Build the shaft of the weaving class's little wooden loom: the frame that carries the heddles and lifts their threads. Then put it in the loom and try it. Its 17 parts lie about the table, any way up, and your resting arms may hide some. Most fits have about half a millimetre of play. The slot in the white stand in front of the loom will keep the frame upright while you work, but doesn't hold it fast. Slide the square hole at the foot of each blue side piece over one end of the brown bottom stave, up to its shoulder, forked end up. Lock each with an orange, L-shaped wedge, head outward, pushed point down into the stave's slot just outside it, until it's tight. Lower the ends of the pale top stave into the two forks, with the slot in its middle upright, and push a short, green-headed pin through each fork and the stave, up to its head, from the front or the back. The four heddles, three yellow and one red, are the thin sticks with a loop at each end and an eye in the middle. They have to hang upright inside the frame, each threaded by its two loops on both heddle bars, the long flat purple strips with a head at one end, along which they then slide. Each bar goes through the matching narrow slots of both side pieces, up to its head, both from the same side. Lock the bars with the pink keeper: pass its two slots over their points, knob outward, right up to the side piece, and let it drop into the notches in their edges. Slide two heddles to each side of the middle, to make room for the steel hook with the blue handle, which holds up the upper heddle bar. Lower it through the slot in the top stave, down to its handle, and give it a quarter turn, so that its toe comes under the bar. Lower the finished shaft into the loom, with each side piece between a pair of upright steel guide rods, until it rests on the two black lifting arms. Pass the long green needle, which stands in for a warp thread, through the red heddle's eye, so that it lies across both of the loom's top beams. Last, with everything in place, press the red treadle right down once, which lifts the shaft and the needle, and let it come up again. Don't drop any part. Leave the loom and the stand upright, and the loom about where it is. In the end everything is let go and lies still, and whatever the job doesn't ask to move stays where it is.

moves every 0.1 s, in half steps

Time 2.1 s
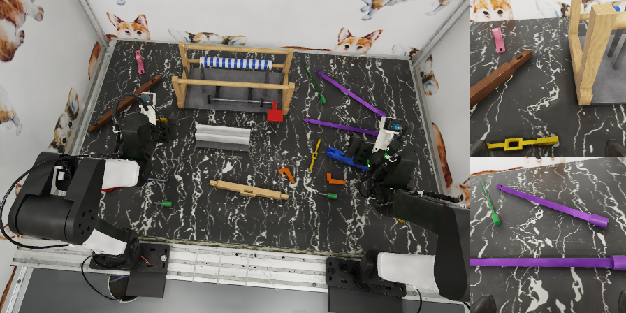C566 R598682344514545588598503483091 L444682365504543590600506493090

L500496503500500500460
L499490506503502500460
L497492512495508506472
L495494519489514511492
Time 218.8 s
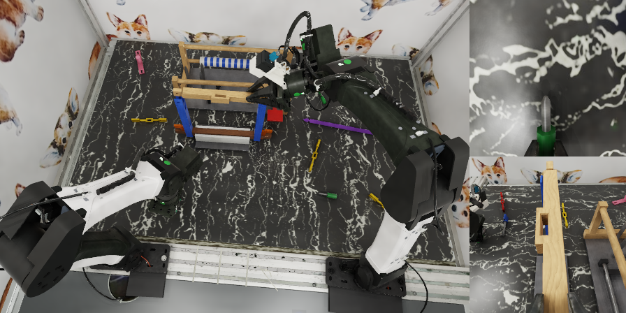C566 R508644353412546506505497600018 L453699300482598502526503596012

R492478496509492508490 L502456503
R492478496507492509490 L506444501496504495490
R492480496507492509490 L510434500493508491490
R490488500506492505490 L520426510491518479490
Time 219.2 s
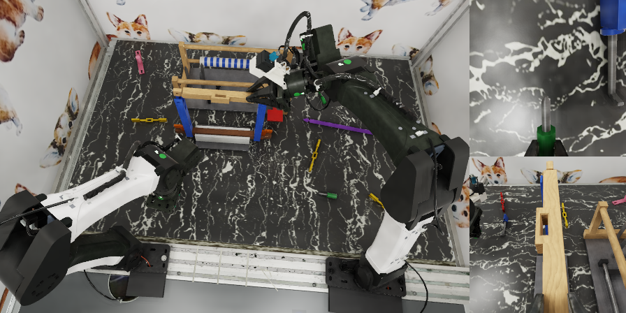C566 R508644353412546506505497600018 L454691302484599502527502596012

R485496504505494504490 L529426515491528469490
R487498503504494502490 L534430521495536464490
R486500505504494499490 L539432528498542461490
R487502503502494496490 L539434533504546459490
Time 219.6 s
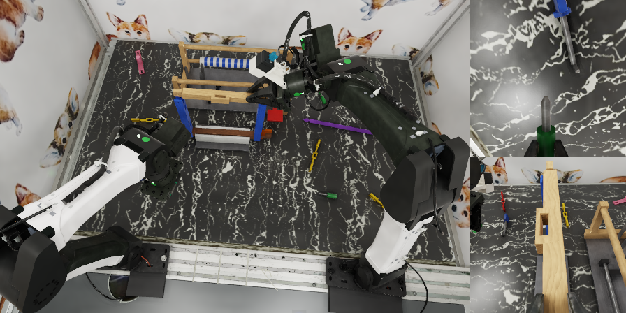C566 R508644352412547506505497600018 L457682307500600502539498592012

R487506503502494493490 L538432539509548460490
R491506502501496492490 L535432539515548461490
R494508502501496492490 L535428541519550462490
R498504501501498492490 L532426544525550463490
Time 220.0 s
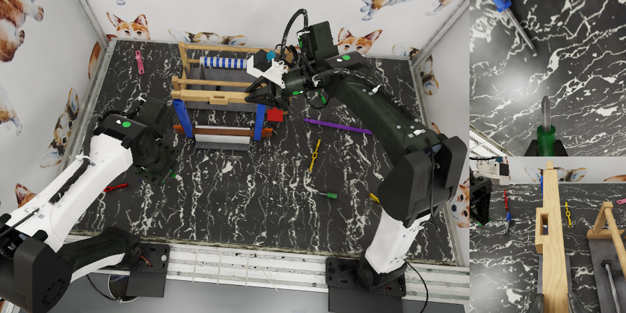C566 R507643352412548504503497600018 L460674314517598506555486583012

R501502502501498489490 L530424545529550465490
R504504505501500489490 L526426543531550465490
R505508506501502489490 L525424542534548469490
R502516506499502493490 L522426541535548470490
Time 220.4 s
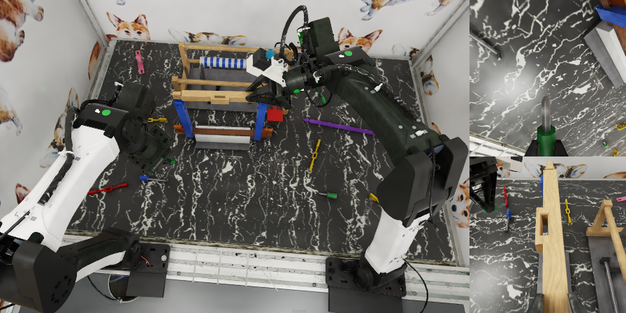C566 R508642351414551504503497600018 L460666320531594512566470569012

R499516506 L522426541536548472490
R499516506 L521428540539550472490
R501516507 L519430538540550474490
R499516506 L520434532540550477490
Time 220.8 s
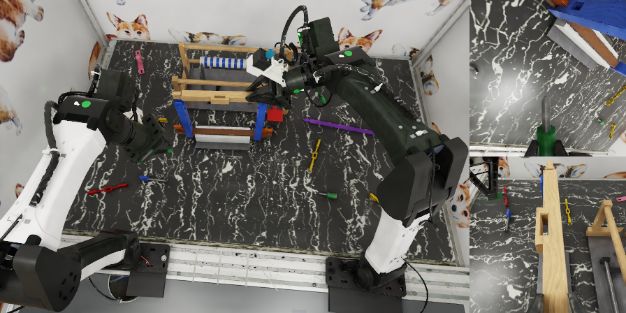C566 R508642351414551504503497600018 L460658325543589518574454550012

R499516506 L520436532540550477490
R499516506 L522440528540550477490
R499516506 L521444524540552477490
R499516506 L527454515538552473490
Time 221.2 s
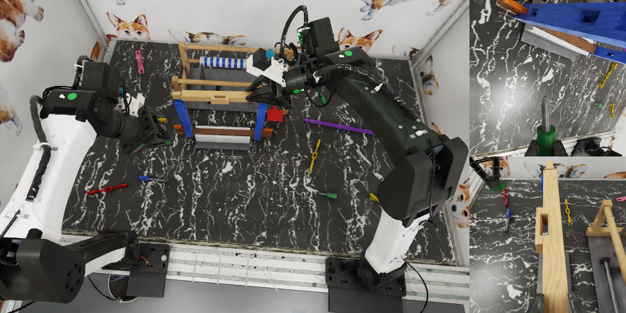C566 R508642351414551504503497600018 L460653328554582520577443527012

R499516506 L531460511535554473490
R499516506 L533464513534552471490
R499516506 L532466515535550473490
R499516506 L527468522530538477490
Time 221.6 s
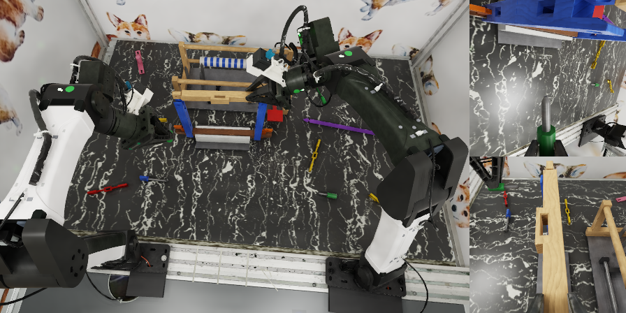C566 R508642352414551504503496600018 L462652329564575514575435506012

R499516506 L522470526526526482490
R501516504 L519472528522516486490
R501514504 L515474529517510487490
R501514502 L514474535516508488490
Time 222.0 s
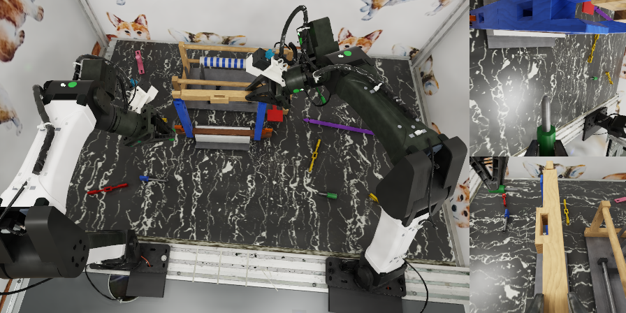C566 R508642352414551505502495600018 L463653330567573512574432499012

R500512500496500495490 L513474536517508489490
R502514499496500495490 L512474531517506489490
R502512499496502495490 L511472524517506489490
R503512498496502495490 L512472521517504489490
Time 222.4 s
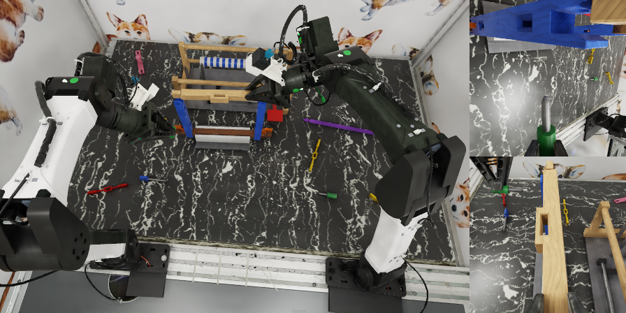C566 R508642353414551505502495600018 L463653332567573511574432497012

R503514498495502496490 L513472520514504489490
R503512498495502496490 L513472520514504489490
R503512498495502496490 L513472520514504489490
R503512498495502496490 L513472520514504489490
R503512498495502496490 L513472520514504489490
R503512498495502496490 L513472520514504489490
R503512498495502496490 L513472520514504489490
R503512498496502495490 L511476517513504490490
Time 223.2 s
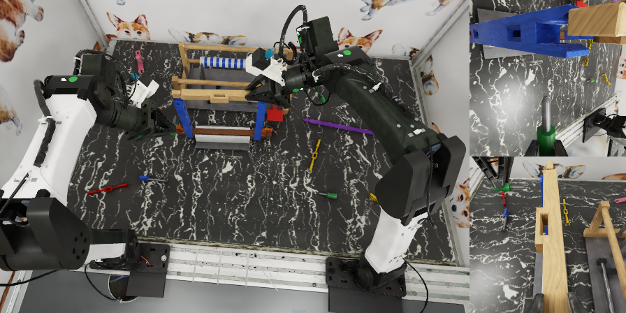C566 R508642353414551505502495600018 L464651334569571513572431494012

R503512498496502495490 L509484511508502494490
R503512498496502495490 L504492505
R502512496496502495490 L502496503
R503512498496502495490
R503512498496502495490
R503512498496502495490
R503512498496502495490
R503512498496502495490
R502512496496502495490
R503512498
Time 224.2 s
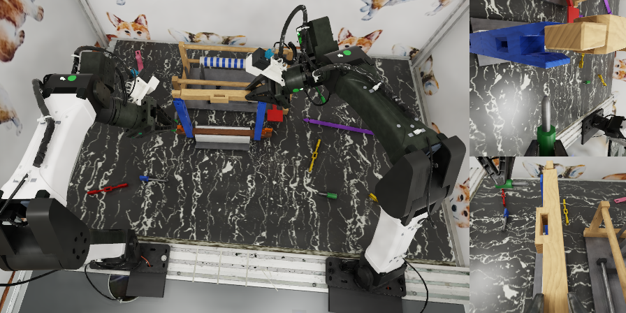C566 R508643353414551505502495600018 L465649335571569515570429492012

R503512498
R502504496496500498490
R502498496498500501490
R502492496
R502486496
R504476495496498501490
R505466494
R504458499497496502490
R501454502498494504490
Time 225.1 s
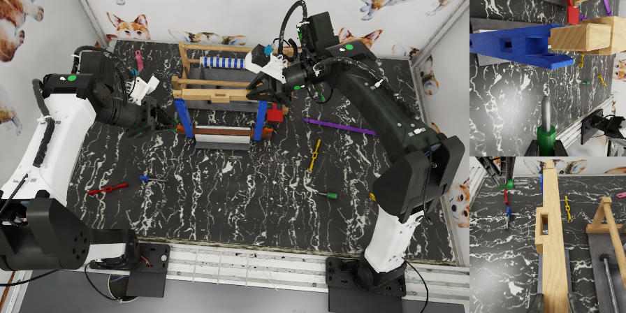C566 R508641352416554503503499600018 L465649335571569515570429492012

R501458502502494506490
R502462499503494508490
R499466496506494511490
R499466498506494511490
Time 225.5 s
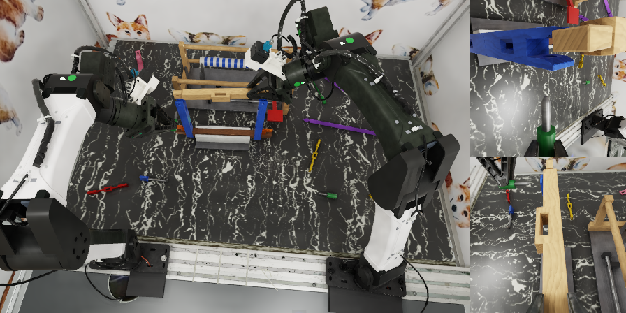C566 R508640352417555501502501600018 L465649335571569515570429492012

R498468501507494512490
R498466501507496512490
R498468501507496512490
R497466500507496512490
R498468501507496512490
R498468501507496512490
R498468501507496512490
R497468500507496512490
R496468501507496512490
R494468499507494512490
R494468499507494512490
R494468499507494512490
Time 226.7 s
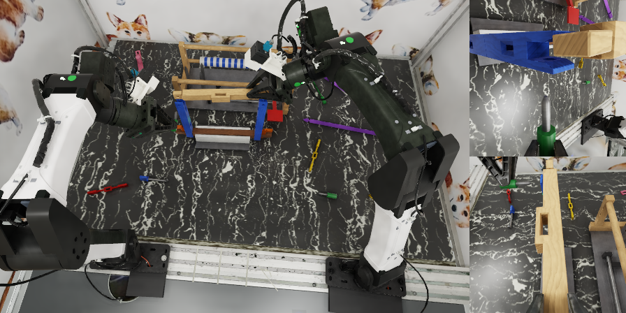C566 R508640352417556501502501600018 L465649335571569515570429492012

R496468501509496511490
R496468501509496511490
R493466501507494512490
R488460501509494515490
